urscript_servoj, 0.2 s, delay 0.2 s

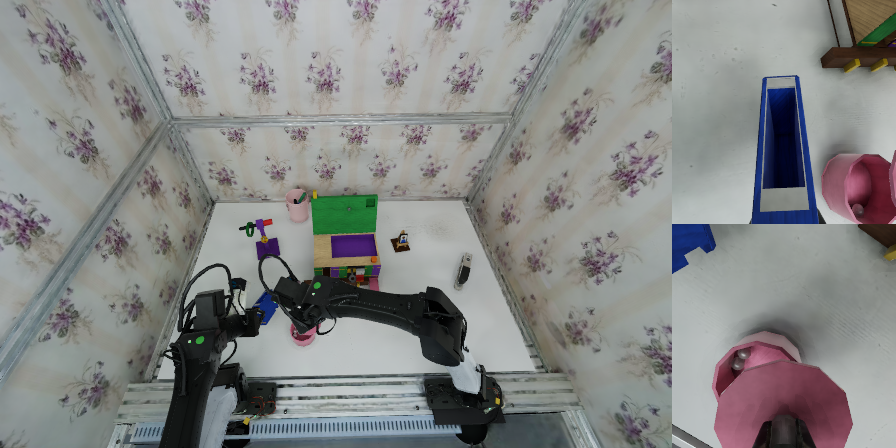R joints 69 121 103 -59 6 34, 182 119 102, 20 17 -97, 56 -83 -3, 16. L joints 7 35 27 -47 23 -1, 190 260 116, 57 -34 -75, -11 -93 34, 24. Camera -118 48 884, 64 -2 -77, -2 -100 0
servoj([1.1961, 2.1094, 1.8027, -1.0381, 0.1082, 0.5993]) # right
rq_move(213) # right
servoj([0.1148, 0.6194, 0.4769, -0.8281, 0.4042, -0.0194]) # left
rq_move(192) # left

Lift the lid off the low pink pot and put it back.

servoj([1.2434, 2.1845, 1.8988, -1.0645, 0.1454, 0.6684]) # right
rq_move(255) # right
servoj([0.0775, 0.5788, 0.4542, -0.6626, 0.2813, -0.0596]) # left
rq_move(255) # left
